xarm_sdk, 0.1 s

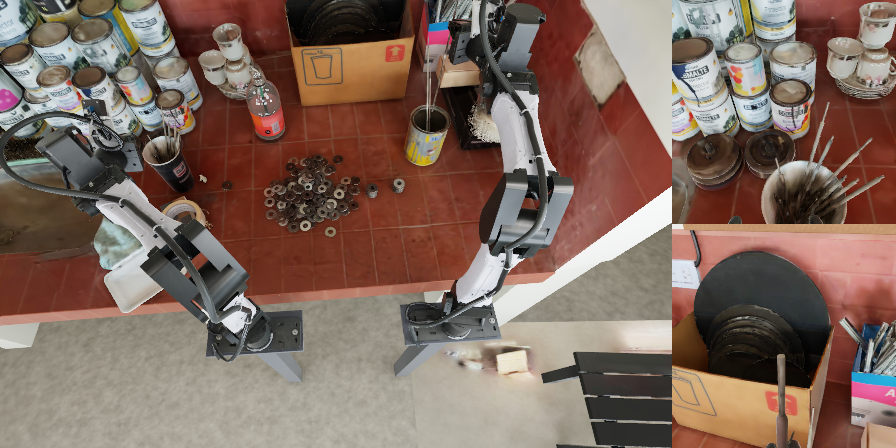R 537 -239 395, 94 31 -13, 31 -95 -2, 3. L 366 473 292, 93 10 -35, 7 -99 -8, 28. Camera -198 44 902, 47 -1 -88, -5 -100 -2
right.set_servo_cartesian([537.0, -238.9, 394.6, -171.8, -82.4, 10.1])
right.set_gripper_position(28)
left.set_servo_cartesian([366.2, 473.2, 291.9, -166.9, -68.7, -8.0])
left.set_gripper_position(257)

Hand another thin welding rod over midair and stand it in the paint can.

right.set_servo_cartesian([545.8, -238.2, 345.5, -167.5, -76.7, 6.2])
right.set_gripper_position(0)
left.set_servo_cartesian([399.0, 459.0, 262.6, -173.6, -74.5, -10.3])
left.set_gripper_position(249)
